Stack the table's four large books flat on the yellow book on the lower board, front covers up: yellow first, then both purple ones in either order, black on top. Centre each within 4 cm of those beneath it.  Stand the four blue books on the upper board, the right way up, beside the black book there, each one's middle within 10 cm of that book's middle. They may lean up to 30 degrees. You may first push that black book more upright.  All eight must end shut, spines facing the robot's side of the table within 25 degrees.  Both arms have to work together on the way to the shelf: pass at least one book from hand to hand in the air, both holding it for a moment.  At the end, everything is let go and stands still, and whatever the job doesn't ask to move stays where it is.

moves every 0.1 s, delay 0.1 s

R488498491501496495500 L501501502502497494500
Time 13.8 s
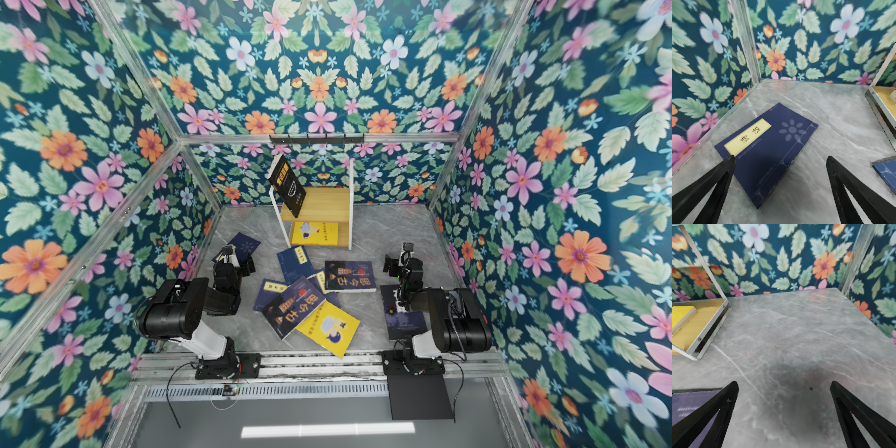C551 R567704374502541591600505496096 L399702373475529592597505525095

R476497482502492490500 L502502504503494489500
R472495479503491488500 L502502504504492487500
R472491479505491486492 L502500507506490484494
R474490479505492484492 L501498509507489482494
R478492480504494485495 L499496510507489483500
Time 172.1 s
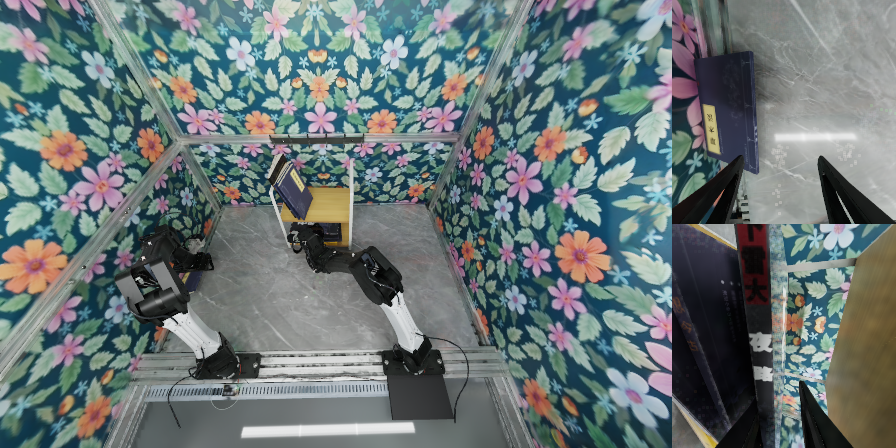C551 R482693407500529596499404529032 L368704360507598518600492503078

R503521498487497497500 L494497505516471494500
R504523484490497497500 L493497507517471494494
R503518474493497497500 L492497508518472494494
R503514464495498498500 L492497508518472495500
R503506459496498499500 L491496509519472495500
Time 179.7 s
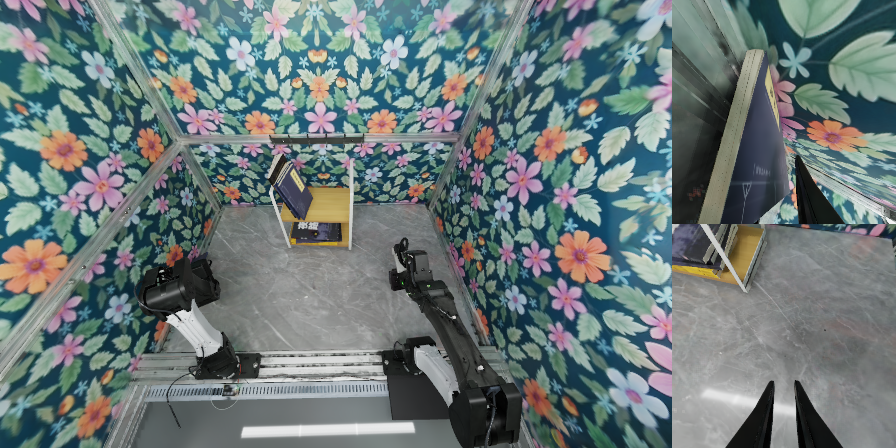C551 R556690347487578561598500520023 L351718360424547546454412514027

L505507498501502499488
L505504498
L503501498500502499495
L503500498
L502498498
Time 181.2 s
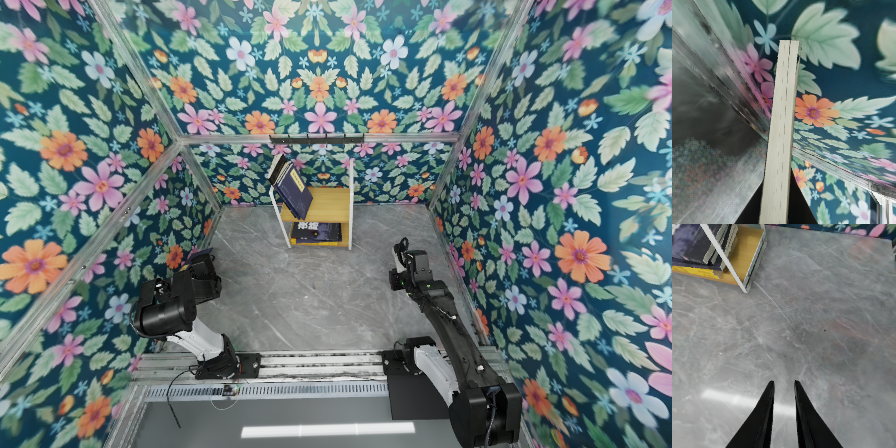C551 R556690347487578561598500520023 L357708361426546549457411518006

L500500496495500502495
L500496499498500502495
L500494501
L500493501
L500493502
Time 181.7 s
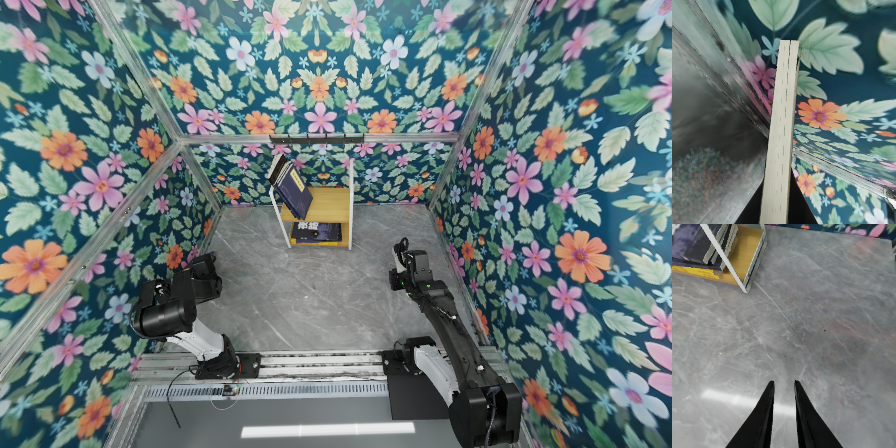C551 R556690347487578561598500520023 L358710359426548546458413523006

L499494502
L500495502
L500498501
hold
hold
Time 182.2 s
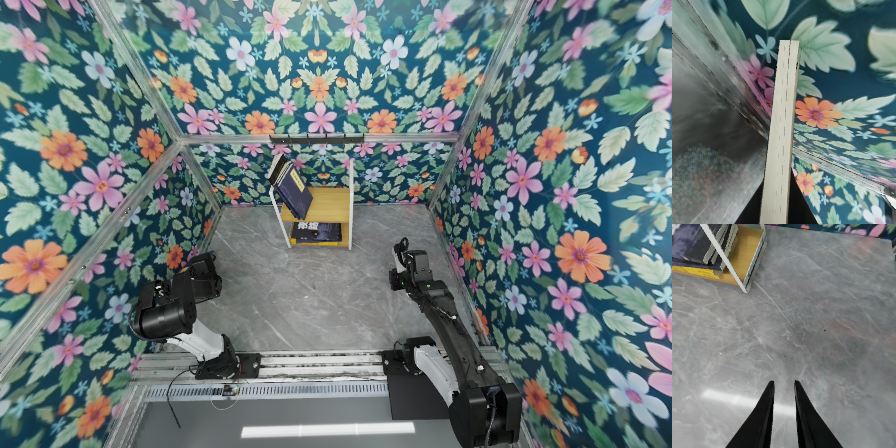C551 R556690347487578561598500520023 L358708359425547546459412523007

hold
L508485500498503502495
L516470500494506504495
L526452500491511507495
L530445499487514509495
L536458492483516511495
L539475486480517513495
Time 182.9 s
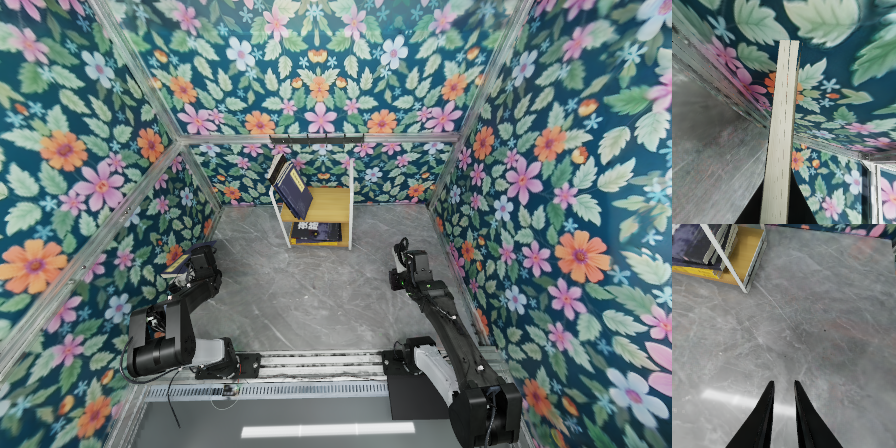C551 R556690347487578561598500520023 L365691362427541554468409526007

L542488483479517515495
L542490483480517516495
L541489483482517517495
L540488483483517518495
L539487484484516519495
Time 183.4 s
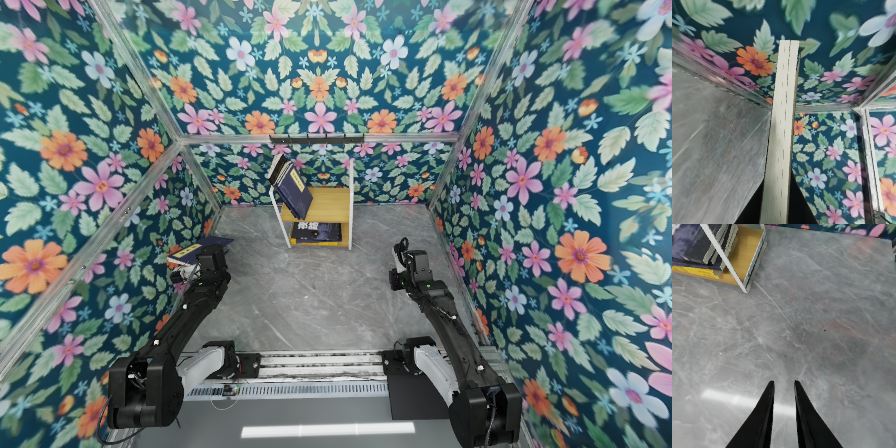C551 R556690347487578561598500520023 L385674359437535569497410543007

L539486486484516519495
L538482488485516520495
L537478490487516520495
L537478491488516520495
L538480491488515521495
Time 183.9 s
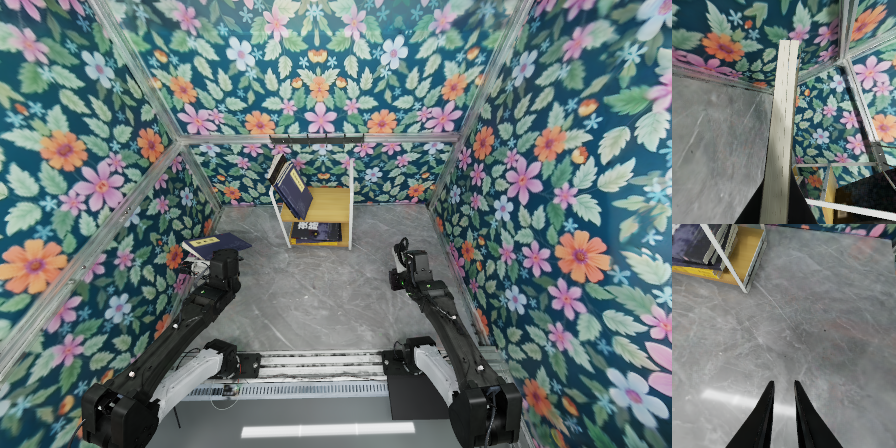C551 R556690347487578561598500520023 L404664356450531581529418549007

L537482493488515521495
L535483494489514520495
L522491497490509517495
L523492498491509517495
L527494499490511518495
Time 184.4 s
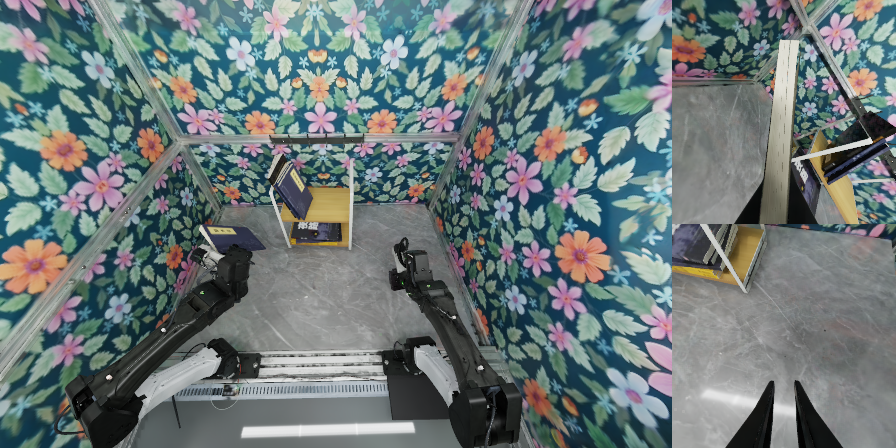C551 R556690347487578561598500520023 L420653353463528589554429545007

L525495500491510515495
L527492501492511515495
L530492502491512517495
L526495501492511515495
L529494502492512515495
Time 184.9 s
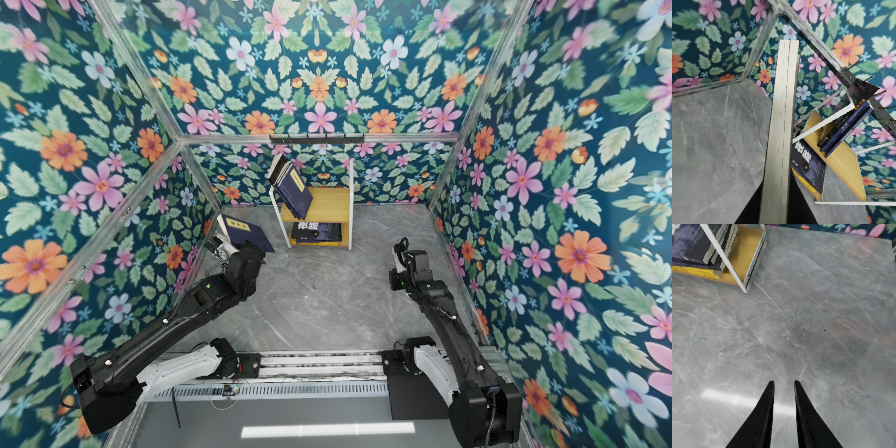C551 R556690347487578561598500520023 L432648354474530592572442539007

L531495503492513517495
L528497503493511515495
L532497505492513515495
L534497505491515517495
L530498505492513514495
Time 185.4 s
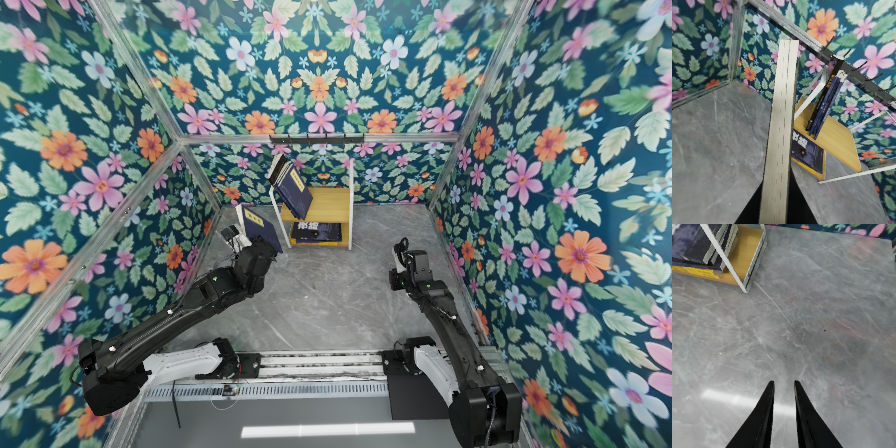C551 R556690347487578561598500520023 L442644354482531593584455531007

L535499505492515514495
L538501506491517516495
L533502505492514514495
L537502506491516515495
L539502505491517516495
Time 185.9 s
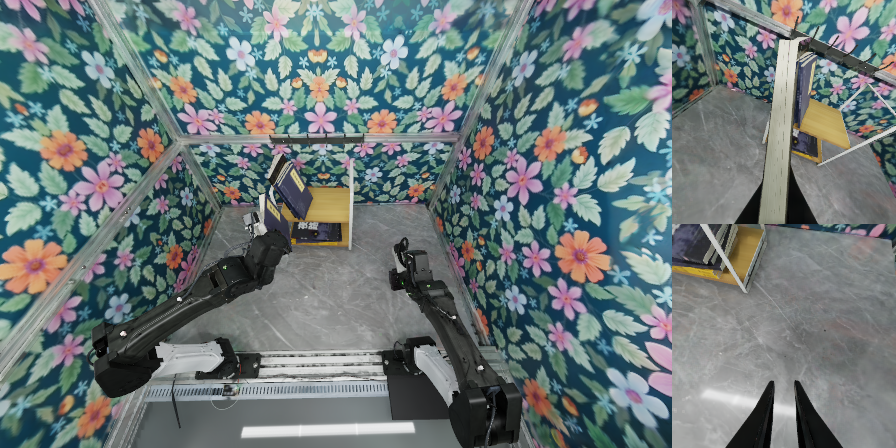C551 R556690347487578561598500520022 L454638357493535594593470519007

L533502505492515513495
L534504504492515514495
L532505504491515514495
L534503504492515513495
L526507503493511510495
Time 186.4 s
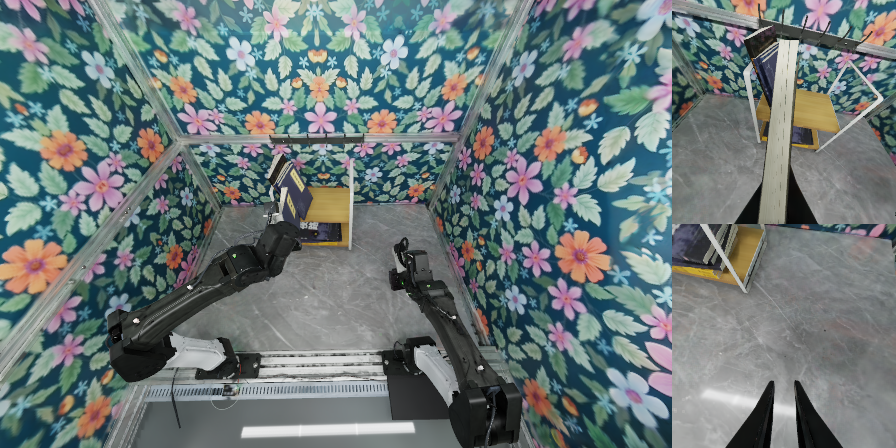C551 R556690347487578561598500520022 L467634359503541591599485503007

L522510501493510510495
L520510501493509509495
L521508502494509508495
L519509502494508507495
L517510502495507507495
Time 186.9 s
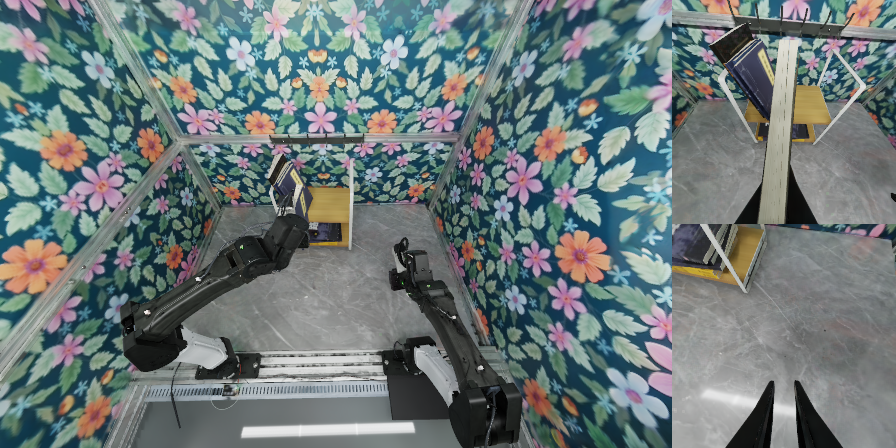C551 R556690347487578561598500520022 L473633360508545589600494494007

L517509502495507506495
L517509502495507506495
L517509502495506506495
L515510501495505505495
L512511501496504504495
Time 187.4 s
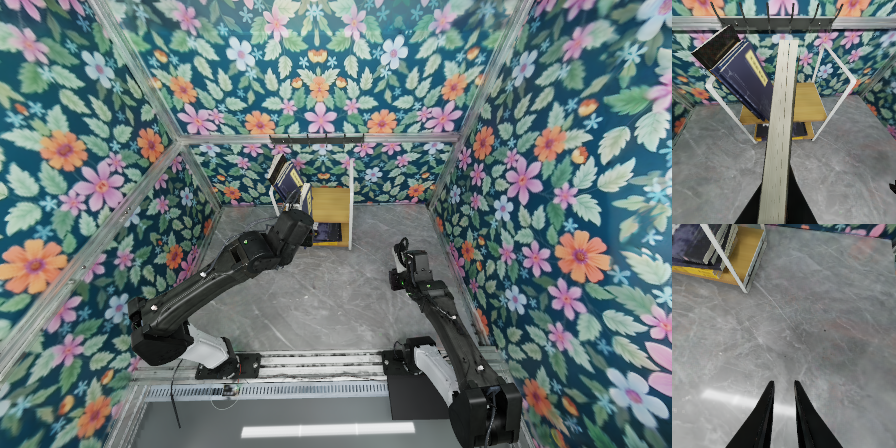C551 R556690347487578561598500520022 L476632361511547588599498489007

L509512500496503503495
L508512501496503502495
L508511501497503502495
L508510501497502501495
L507509501497502501495
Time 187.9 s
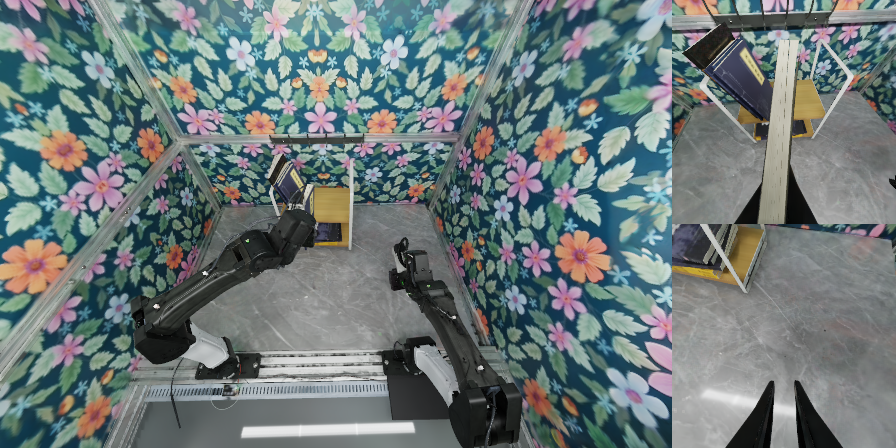C551 R556690347487578561598500520022 L478632360512549586599500486007

L505507501
L502503500
hold
L499498500
L498498500
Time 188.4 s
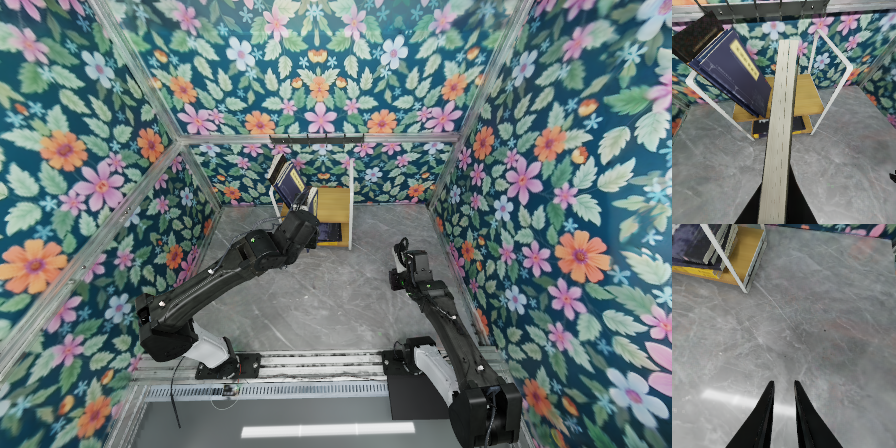C551 R556690347487578561598500520022 L480635361513551585599501484007

L498498500
L498498500
L499498500
L499498500
L499498500
L499498500
L499498500
L498499515
L498500530
L500502541
L504505548
L509508548
L510506546500503501495
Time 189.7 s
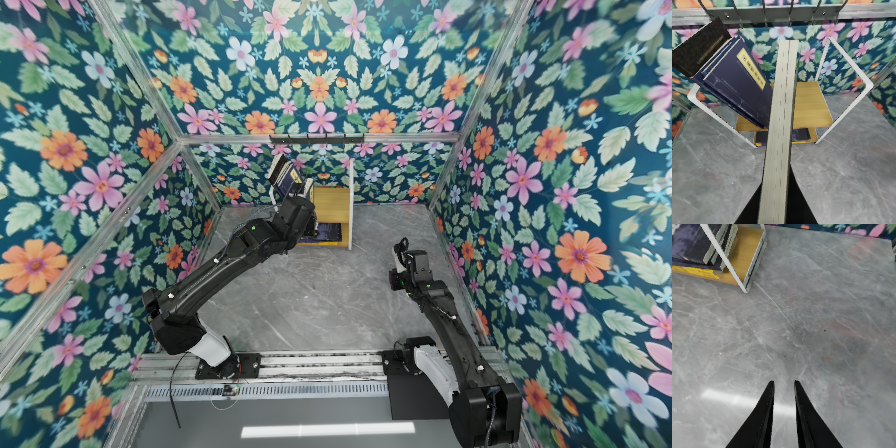C551 R556690347487578561598500520022 L477634372511551585599500487007

L509504546501503500495
L508503547501504500495
L507503546501504500495
L504505547501503500495
L501506547501503500495
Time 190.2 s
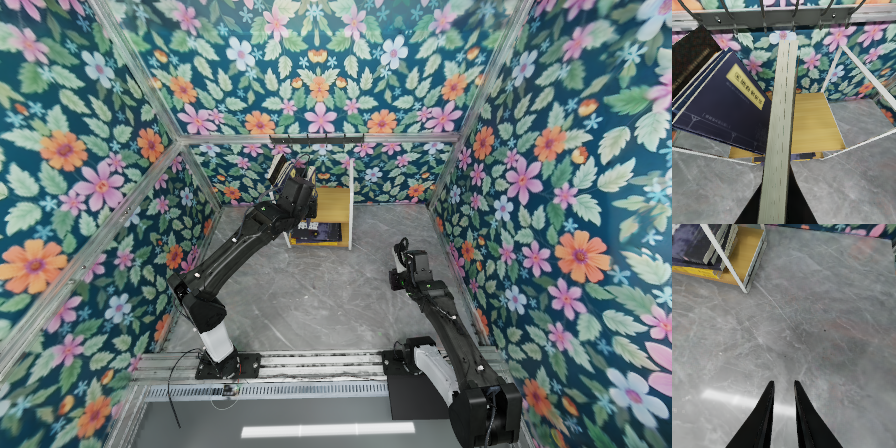C551 R556690347487578561598500520022 L477635390511552585599500488007

L501507538500503500495
L494507527500504500495
L488507516500504500495
L482507511500504500495
L477507510
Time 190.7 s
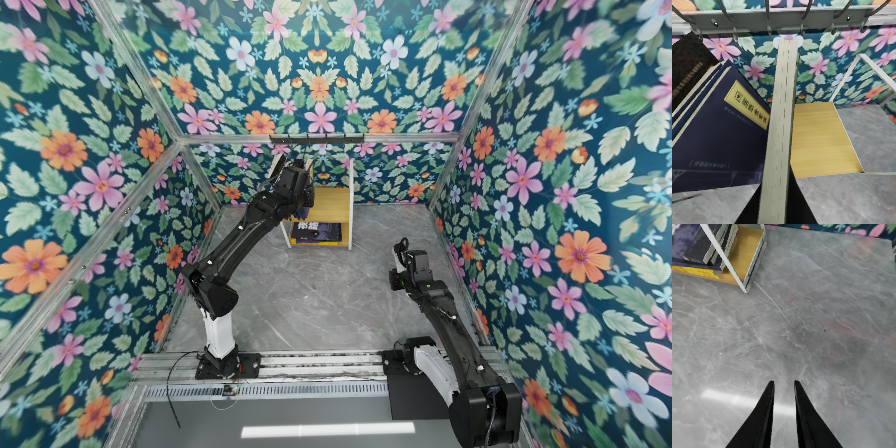C551 R556690347487578561598500520022 L473638402511553584599500487007

L484504505502503499495
L489505502503501500495
L492510502
L493515503
L492512503501499499514
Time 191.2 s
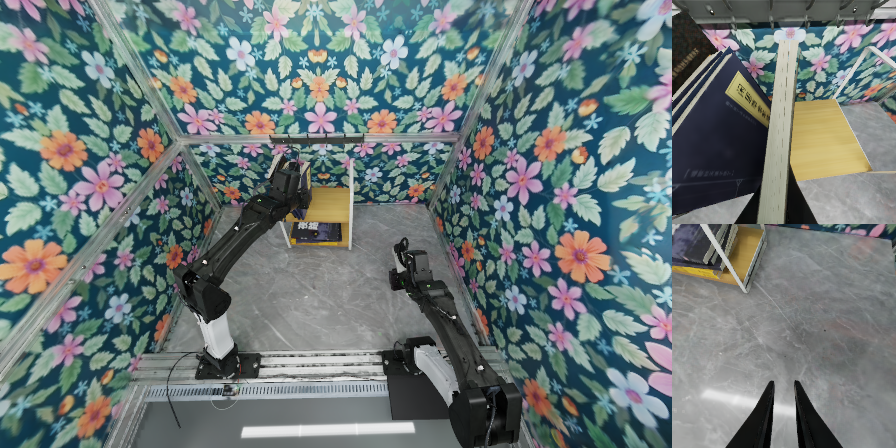C551 R556690347487578561598500520022 L471641403515552584599498483007

L491508503500499496500
L489503503499498493510
L492500502499499489500
L495499490499500491500
L496499479499501493500
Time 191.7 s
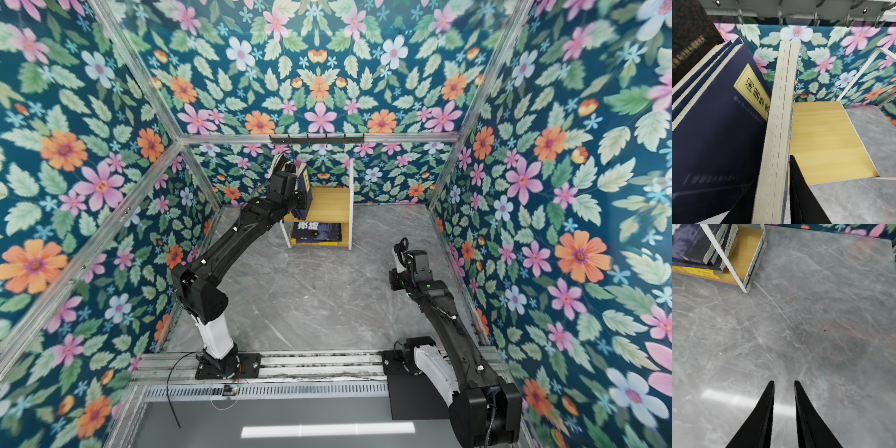C551 R556690347487578561598500520022 L468643404516551585599493486019

L496498471499501496500
L496495469500501497500
L498493466
L499496466
L498499472
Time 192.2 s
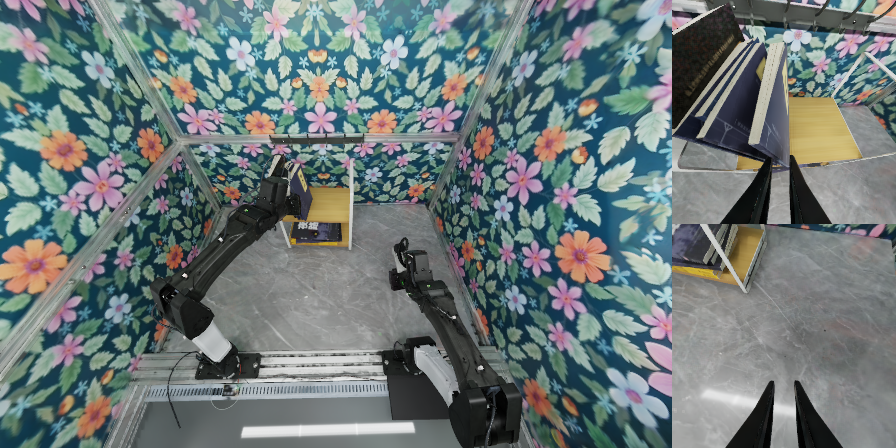C551 R556690347487578561598500520022 L465639394518549585598489485019

L496503476497500500511
L495507480496499501511
L496510481496500502507
L497511483496500502500
L497511485496500502500
